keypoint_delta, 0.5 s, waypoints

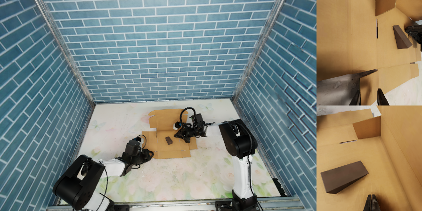R 89 841 527, -81 57 15, 18 0 98, 0. L -72 831 395, 57 67 49, 75 -66 2, 23. Camera 857, -2 72 69, 100 3 0

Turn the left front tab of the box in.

R500500500503505500503506500 L552483486438517545415498542
